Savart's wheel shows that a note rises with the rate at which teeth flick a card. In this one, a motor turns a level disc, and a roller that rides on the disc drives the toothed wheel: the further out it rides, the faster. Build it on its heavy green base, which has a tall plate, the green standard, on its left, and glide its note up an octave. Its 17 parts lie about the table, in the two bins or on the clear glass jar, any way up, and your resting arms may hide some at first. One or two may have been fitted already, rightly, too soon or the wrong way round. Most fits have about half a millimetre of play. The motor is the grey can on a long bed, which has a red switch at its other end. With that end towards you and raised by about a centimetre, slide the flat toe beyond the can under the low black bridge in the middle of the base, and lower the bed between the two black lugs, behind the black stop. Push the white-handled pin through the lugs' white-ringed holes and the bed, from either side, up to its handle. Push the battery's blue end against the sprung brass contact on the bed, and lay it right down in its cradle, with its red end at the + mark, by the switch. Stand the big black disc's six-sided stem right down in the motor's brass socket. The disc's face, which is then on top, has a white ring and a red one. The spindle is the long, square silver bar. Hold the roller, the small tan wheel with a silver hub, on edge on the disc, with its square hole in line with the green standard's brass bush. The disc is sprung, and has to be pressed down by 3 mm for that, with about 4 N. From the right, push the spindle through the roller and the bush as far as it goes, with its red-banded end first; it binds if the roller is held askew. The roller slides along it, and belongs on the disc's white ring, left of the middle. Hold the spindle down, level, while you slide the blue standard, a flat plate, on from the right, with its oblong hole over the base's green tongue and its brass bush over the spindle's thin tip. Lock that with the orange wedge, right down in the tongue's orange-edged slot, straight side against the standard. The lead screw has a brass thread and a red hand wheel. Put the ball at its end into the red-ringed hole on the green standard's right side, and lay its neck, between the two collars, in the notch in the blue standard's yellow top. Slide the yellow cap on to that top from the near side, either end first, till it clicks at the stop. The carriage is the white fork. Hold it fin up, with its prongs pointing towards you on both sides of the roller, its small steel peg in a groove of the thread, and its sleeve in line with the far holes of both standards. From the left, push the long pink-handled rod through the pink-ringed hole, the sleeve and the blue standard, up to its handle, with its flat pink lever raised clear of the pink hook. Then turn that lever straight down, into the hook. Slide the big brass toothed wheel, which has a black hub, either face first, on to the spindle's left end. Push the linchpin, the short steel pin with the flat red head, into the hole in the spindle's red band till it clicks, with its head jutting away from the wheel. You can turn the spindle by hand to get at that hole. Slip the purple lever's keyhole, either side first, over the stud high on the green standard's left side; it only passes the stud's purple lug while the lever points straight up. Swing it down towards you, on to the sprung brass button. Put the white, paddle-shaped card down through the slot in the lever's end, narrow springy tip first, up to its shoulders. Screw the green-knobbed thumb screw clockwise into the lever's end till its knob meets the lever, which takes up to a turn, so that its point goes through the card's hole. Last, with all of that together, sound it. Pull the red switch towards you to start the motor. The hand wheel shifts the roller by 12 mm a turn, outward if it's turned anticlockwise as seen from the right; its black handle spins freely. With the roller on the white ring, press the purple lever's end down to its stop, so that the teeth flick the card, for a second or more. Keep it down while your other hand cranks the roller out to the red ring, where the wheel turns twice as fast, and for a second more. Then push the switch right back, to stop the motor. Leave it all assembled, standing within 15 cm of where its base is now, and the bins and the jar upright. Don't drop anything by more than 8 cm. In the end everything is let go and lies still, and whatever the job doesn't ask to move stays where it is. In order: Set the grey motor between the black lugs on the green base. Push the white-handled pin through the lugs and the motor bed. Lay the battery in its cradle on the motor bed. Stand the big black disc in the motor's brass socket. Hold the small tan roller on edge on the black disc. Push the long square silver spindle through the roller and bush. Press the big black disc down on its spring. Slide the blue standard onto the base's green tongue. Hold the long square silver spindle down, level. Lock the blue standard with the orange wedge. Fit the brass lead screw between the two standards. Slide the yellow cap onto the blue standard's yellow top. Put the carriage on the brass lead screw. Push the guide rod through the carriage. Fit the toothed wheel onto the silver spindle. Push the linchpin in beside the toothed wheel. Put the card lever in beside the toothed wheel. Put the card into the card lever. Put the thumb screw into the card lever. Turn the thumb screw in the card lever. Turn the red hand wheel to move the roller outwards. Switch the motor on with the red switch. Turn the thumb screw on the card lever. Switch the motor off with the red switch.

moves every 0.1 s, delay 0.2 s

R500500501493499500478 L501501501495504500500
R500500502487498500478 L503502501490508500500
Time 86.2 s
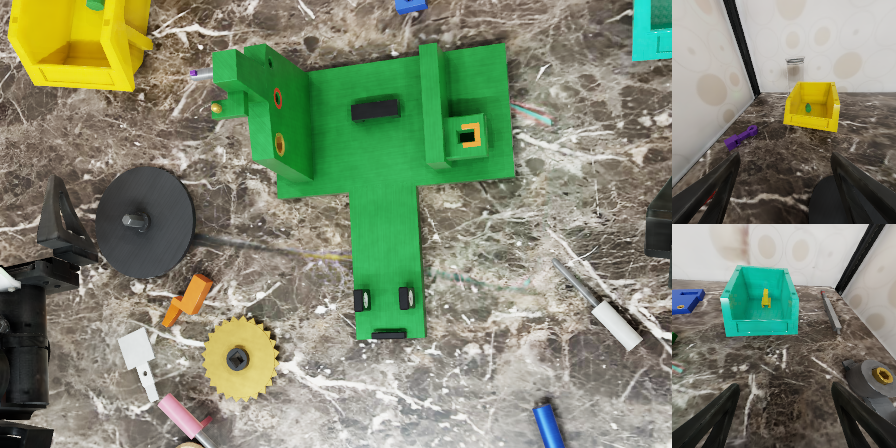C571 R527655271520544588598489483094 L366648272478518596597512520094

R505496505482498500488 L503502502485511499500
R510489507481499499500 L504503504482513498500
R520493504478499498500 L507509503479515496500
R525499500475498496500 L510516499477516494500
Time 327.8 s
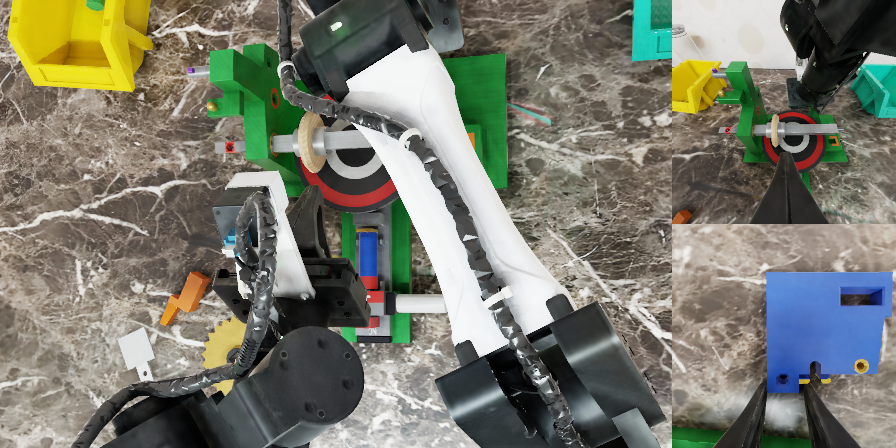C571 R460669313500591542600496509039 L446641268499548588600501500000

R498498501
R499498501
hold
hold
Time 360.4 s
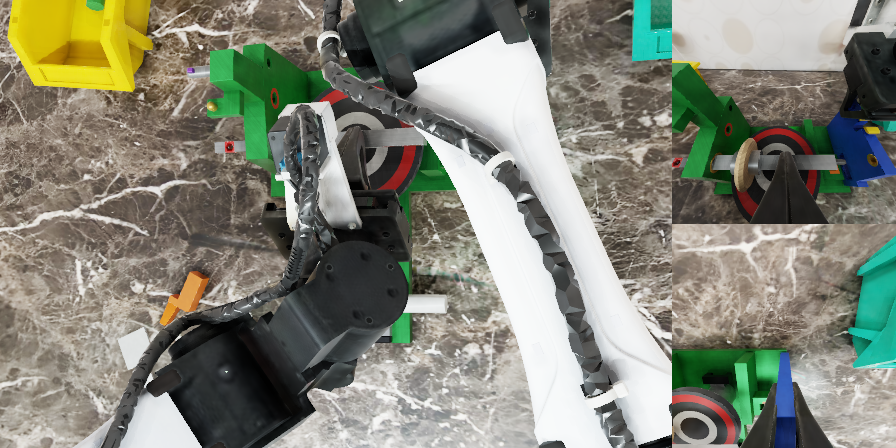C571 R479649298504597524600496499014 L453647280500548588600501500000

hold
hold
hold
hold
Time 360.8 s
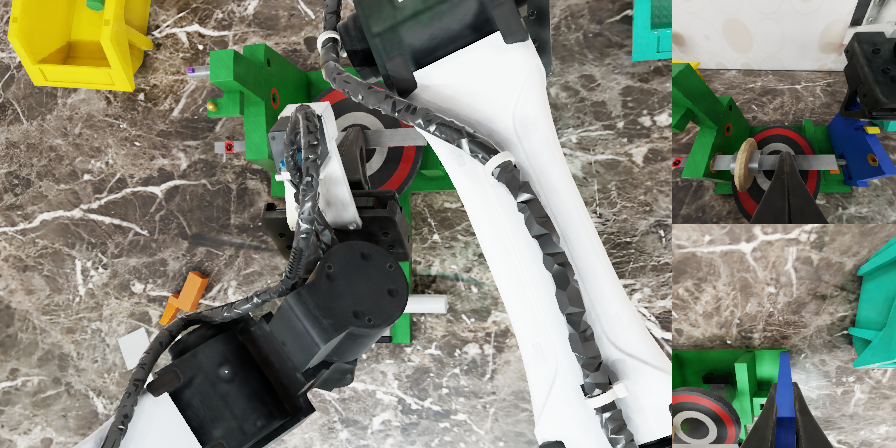C571 R479649298504597524600496499014 L453647280500548588600501500000

hold
hold
hold
R499501499 L499500501
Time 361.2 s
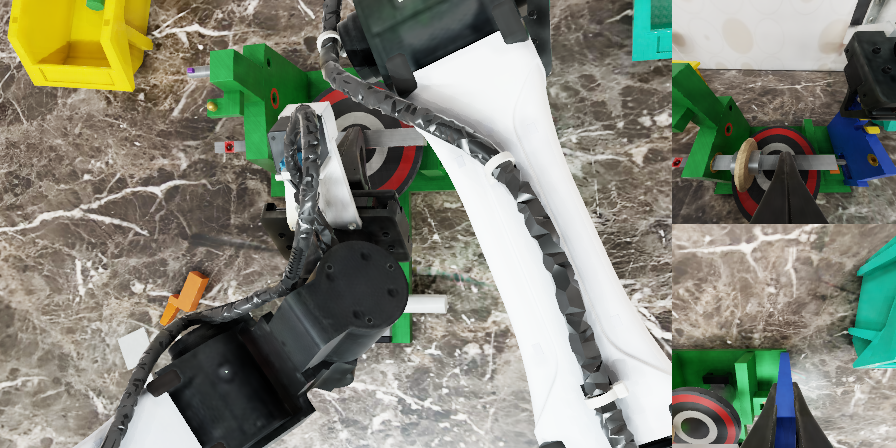C571 R479649298504597525600496499014 L453647280500548588600501500000

R498502499500500501490 L498501501
R497503499500500502490
R497504498
R498504497 L500498502
R499502497 L500498502
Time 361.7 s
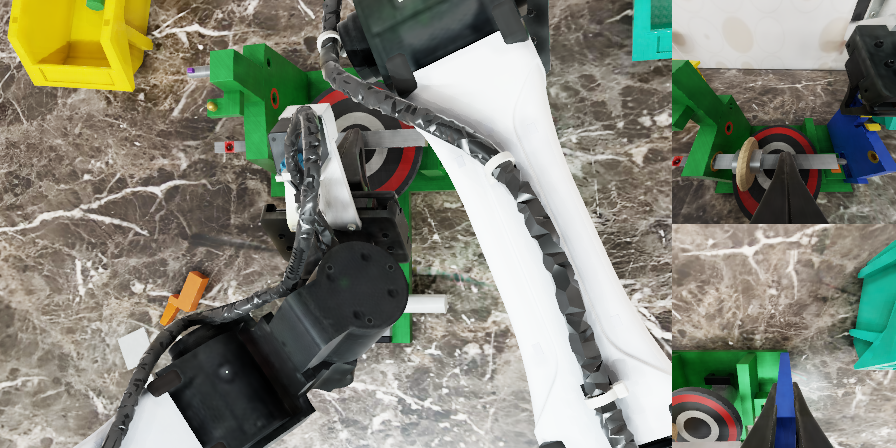C571 R479649298503597525600497499014 L452648279500549587600501500000

R500501497 L500498502
R500501497 L500498502
R500501497 L500498501
R500501497
R501501497
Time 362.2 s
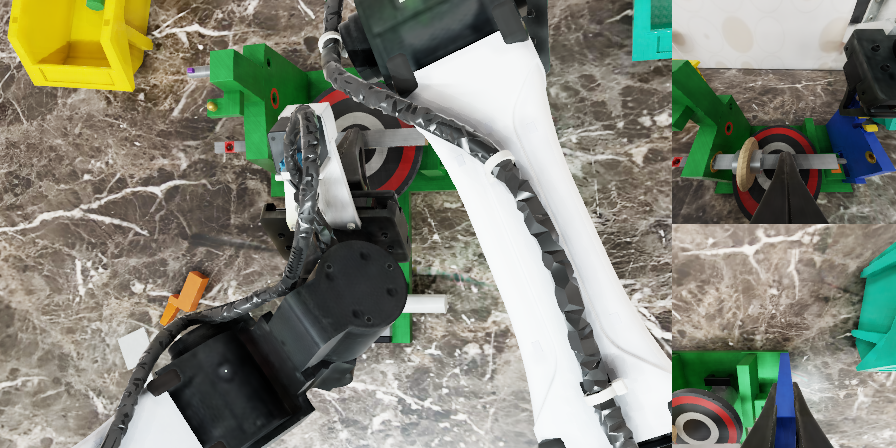C571 R479649298503597525600497499014 L452648280500549587600501500000

R501502497
R501502498
R501502498
R501502498
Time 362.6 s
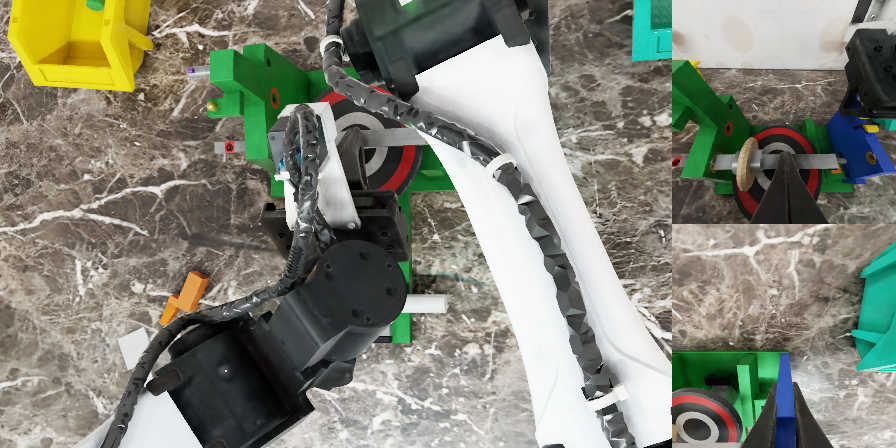C571 R479649298503597526600497499014 L452648280500549587600501500000

R501502498
R501502498
R501502498
R500502498
R501502498
R500502498
R500501499
R499501498 L500500501
R498501498499499500490 L500502500
R496500499 L500502500
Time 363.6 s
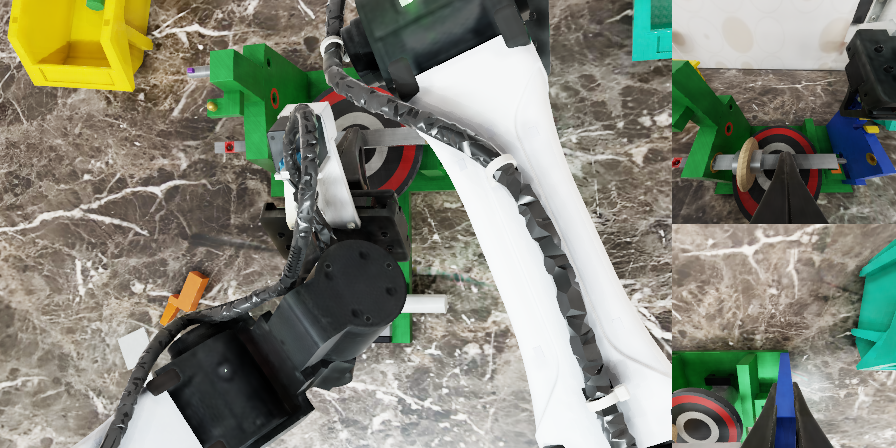C571 R479649298503597525600497498014 L452647280500549587600501500000

R495500499499499501490 L500503500
R495500499 L500503500
R495500499 L500503499
R495500500 L500503499
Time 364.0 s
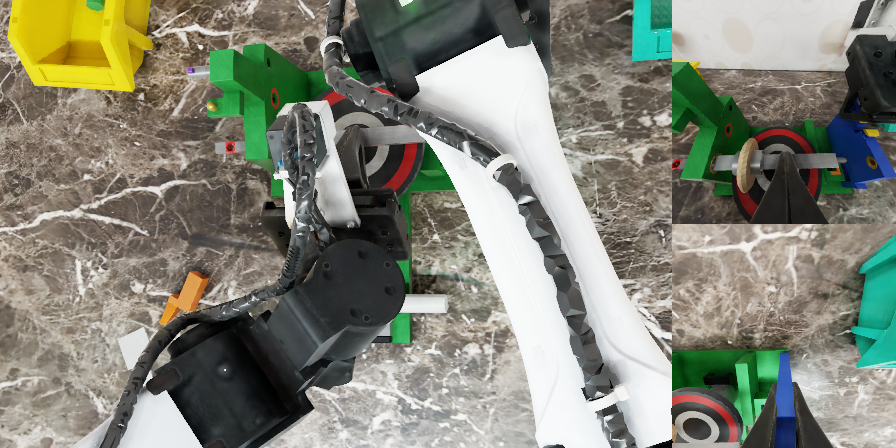C571 R479649298503597525600497497014 L452647280500548588600501500000

R495500500 L500503499
R494500500 L500503499
R495500500 L499503500
R495500501 L500503499
R497500503 L500503499
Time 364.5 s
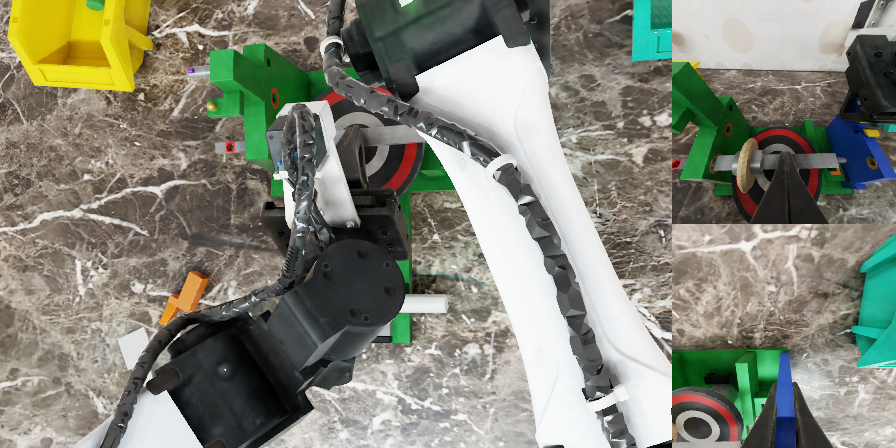C571 R479649297503597523600498498014 L452647280500548588600500500000

R499500504 L500503499
R500500504 L499503499
R500500504 L499503499
R500500504 L500502500
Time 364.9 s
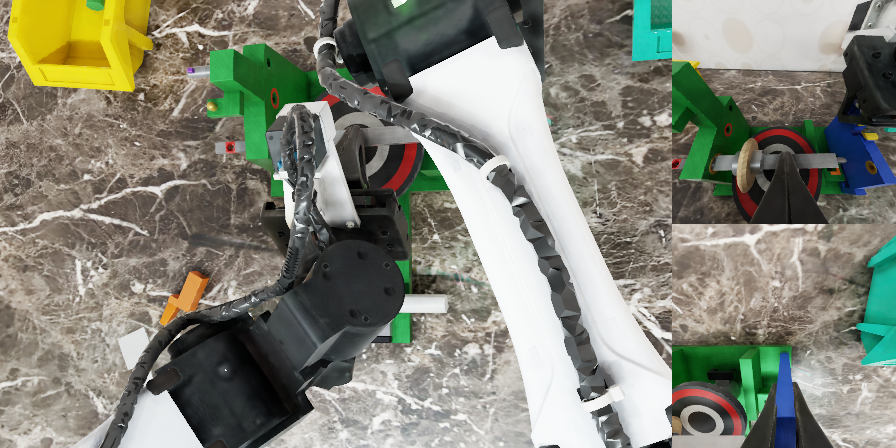C571 R478649296502597523600498498014 L452647280500548588600500500000

R500500503 L500502500
R500500503
R500500503
R500500502
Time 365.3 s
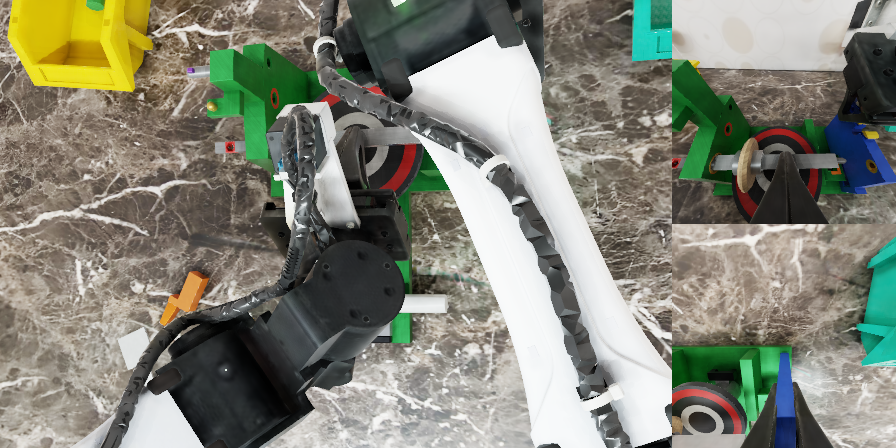C571 R478649297502597523600499498014 L452648280500548588600500500000

R500500502
R500500502
hold
hold
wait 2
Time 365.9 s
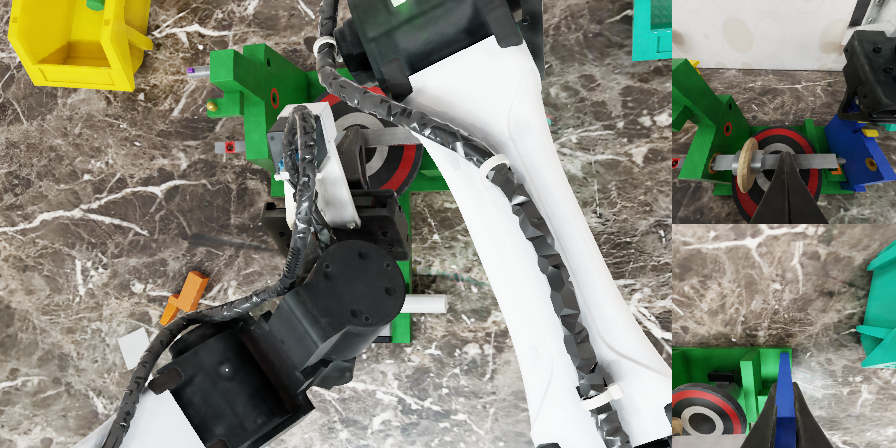C571 R478649297502597524600498499014 L452648280500548588600500500000

hold
R502501497
R502501497
R500501497
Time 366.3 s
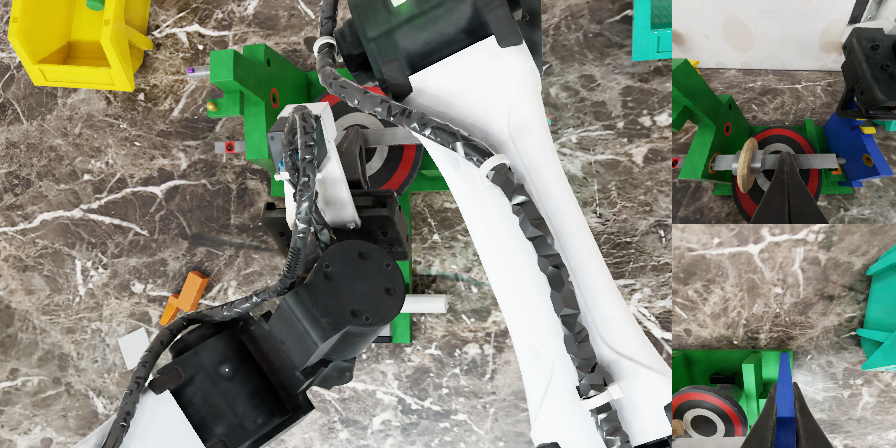C571 R477649298502597525600499499014 L452648280500548588600501500000

R498502497
R497502497
R495502498
R493501497
R492501497499500500490
R491501497
R490501498
R491501498
R491501498
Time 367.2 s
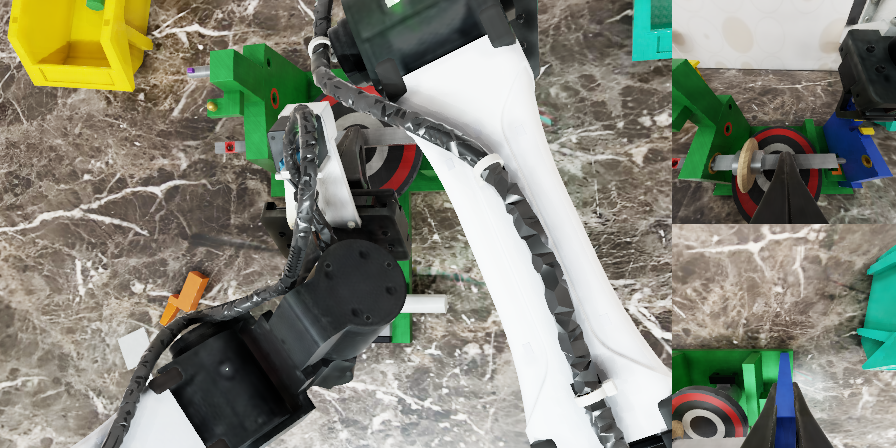C571 R477649298503597525600498499014 L452648280500548588600501500000

R491501498
R491501498
R492501498
R492501498
R492501498
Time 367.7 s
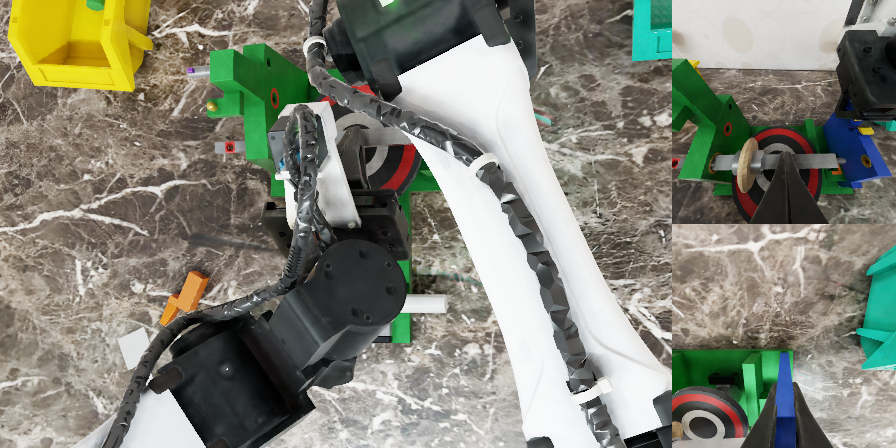C571 R477649298503597525600497499014 L452648280500548588600501500000

R492501498
R493501498500500503490
R493501498500500503490
hold
